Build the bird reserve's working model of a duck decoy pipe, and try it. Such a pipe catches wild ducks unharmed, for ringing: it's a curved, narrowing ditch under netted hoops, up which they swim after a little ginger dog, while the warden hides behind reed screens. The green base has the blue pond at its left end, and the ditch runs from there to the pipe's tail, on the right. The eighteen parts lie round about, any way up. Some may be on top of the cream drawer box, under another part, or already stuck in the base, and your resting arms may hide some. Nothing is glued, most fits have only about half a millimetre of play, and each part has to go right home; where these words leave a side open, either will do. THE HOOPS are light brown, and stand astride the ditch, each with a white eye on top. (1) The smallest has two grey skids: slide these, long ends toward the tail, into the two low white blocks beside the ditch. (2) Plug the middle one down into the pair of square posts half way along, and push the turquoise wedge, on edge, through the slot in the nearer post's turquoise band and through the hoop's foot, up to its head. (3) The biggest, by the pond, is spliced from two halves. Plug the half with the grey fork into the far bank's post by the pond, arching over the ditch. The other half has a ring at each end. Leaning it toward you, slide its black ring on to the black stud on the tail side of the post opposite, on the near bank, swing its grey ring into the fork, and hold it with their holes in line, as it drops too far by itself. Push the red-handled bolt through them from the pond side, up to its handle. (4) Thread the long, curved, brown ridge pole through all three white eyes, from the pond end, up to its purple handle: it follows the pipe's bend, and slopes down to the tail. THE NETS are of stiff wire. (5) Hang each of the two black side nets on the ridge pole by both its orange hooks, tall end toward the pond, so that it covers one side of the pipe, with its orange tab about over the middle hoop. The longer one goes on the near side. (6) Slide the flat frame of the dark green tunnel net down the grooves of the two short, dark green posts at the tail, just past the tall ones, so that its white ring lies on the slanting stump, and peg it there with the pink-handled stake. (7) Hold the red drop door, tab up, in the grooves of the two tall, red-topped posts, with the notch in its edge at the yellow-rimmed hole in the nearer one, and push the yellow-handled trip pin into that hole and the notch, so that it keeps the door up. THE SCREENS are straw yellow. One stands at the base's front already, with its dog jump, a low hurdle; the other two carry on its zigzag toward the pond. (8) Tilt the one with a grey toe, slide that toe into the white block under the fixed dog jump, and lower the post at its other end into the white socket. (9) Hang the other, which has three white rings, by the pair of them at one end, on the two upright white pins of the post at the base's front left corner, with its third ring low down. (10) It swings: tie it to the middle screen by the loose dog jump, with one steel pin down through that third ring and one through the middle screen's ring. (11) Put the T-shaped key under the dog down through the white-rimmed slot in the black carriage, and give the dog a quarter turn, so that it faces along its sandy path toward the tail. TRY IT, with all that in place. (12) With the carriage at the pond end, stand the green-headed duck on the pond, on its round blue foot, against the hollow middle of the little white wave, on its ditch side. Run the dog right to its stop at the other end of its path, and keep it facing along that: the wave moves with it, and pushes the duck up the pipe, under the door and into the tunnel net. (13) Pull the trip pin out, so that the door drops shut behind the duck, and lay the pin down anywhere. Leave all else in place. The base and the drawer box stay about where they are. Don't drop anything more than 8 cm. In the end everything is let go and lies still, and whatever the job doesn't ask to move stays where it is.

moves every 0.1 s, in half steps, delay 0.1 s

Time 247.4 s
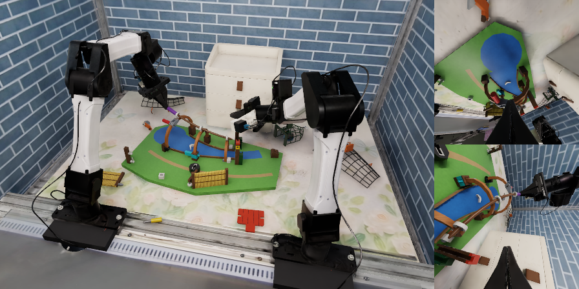C538 R512638466416530545477405520000 L455641483532595500571476566000

hold
L500504500
L499504502
L499504502
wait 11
L496500509500498496500
L490496518500496489500
L483514510493492482500
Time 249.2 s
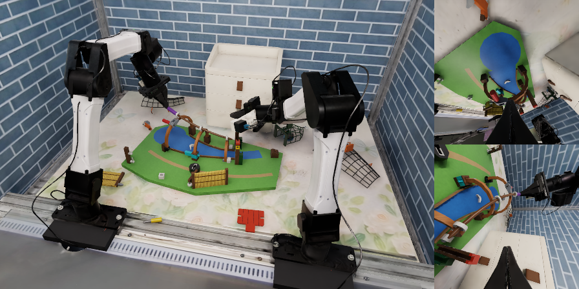C538 R512638466416530545477405520000 L456641483533595500571476566000

L475528502488488477500
L476532494488488482500
L485530485487490484500
L497518486493494486500
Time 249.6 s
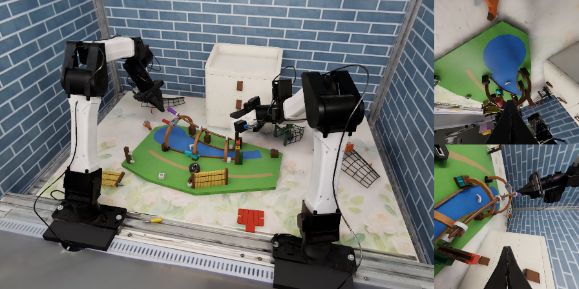C538 R512638466416530545477405520000 L451645483540592496564475573000

L500512485495494487500
L495506487497494488500
L493500491498494490500
L496492489499494493500
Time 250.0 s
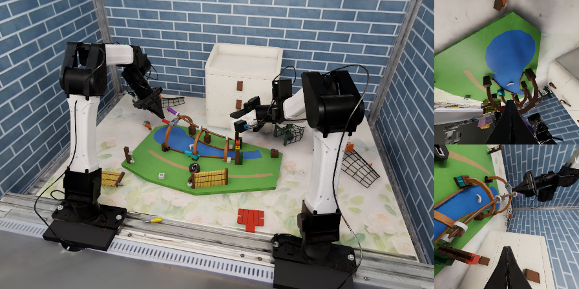C538 R512638466416530545477405520000 L451651480545589492561476576000

L498488488501496494500
L501490483500496496500
L501486483
L500482489
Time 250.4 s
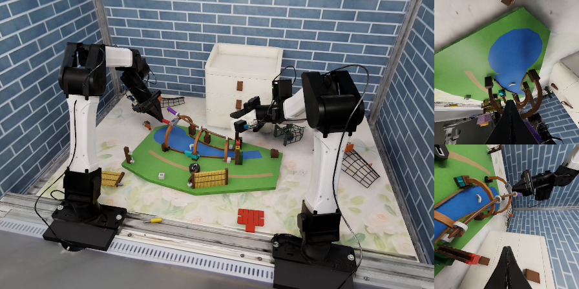C538 R512638466416530545477405520000 L451653478546588490560477577000

L501478494
L502478496
L500478496
L500478496
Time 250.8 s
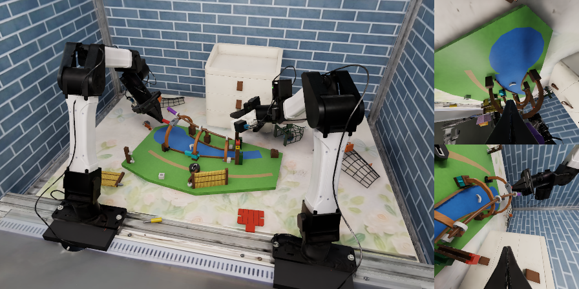C538 R512638466416530545477405520000 L451653478547588491559476577000

L501478494
L500480496
L500488496
hold
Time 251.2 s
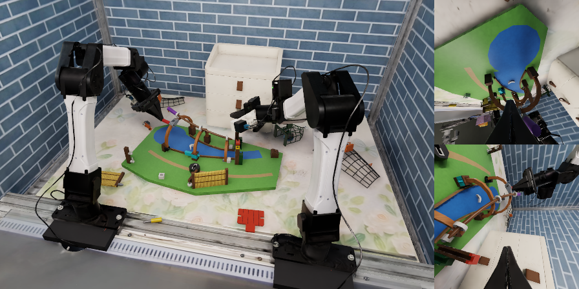C538 R512638466416530545477405520000 L451650478548588494558474577000

L499504497
L499504497
L499504497
L499504497
L499504497
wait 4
L501502498
L504500495
L504500495497500501500
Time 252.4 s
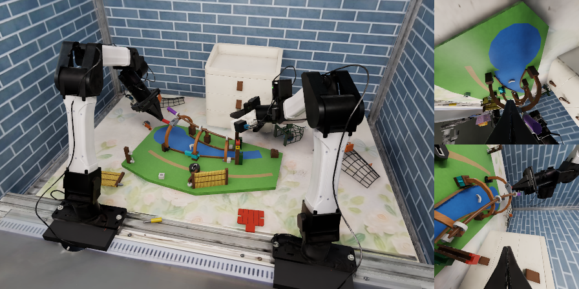C538 R512638466416530545477405520000 L451650477548588492558475577000

L507498494
L509498495
L509498495
L506498496
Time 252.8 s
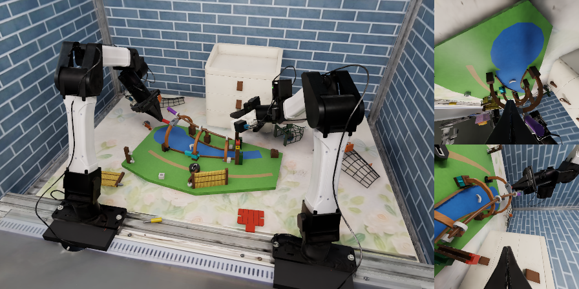C538 R512638466416530545477405520000 L451651476547588491558477578000

L505496498
L506494501
L506494501
L506492501
L506494501
L506494502
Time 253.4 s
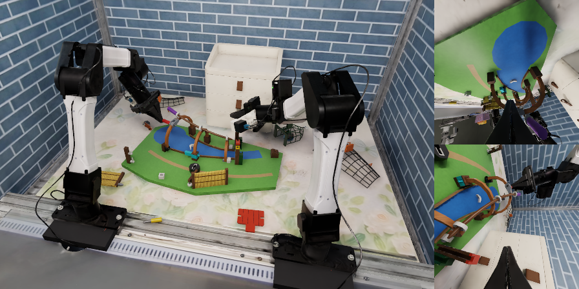C538 R512638466416530545477405520000 L451651476547588491558477578000

L503494503
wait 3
L492492499497498501500
L485484495493500501500
L483458495492498503500
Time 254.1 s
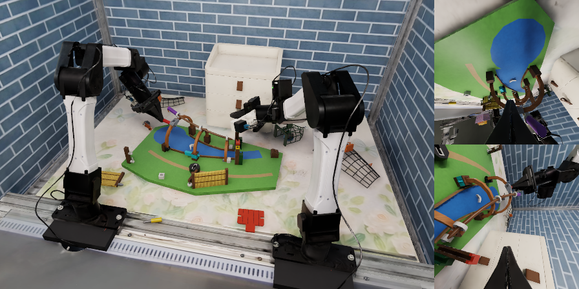C538 R512638466416530545477405520000 L452650475547588491558477578000

L483434495491500505500
L491424507495500511500
L497424516499502517500
L509438530506502527500
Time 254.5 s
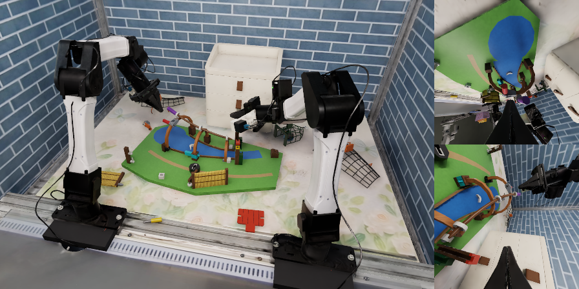C538 R512638466416530545477405520000 L452638478547588494558475578000

L519460541505502535500
L541488551510500543500
L551502563519496547500
L565524556525492552500
